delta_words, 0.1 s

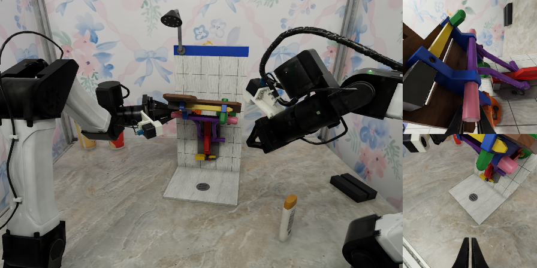R 117 240 511, -49 63 61, 78 1 62, 3. L -78 237 707, 99 -4 16, 1 99 14, 14. Camera 484, 0 40 92, 100 -1 0

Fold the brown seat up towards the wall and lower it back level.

R left 29 up 19 away 32 tipaway 8 cw 10 tipleft 6 close 1 L right 2 up 17 near 1 tipaway 5 ccw 1 tipright 1 close 2
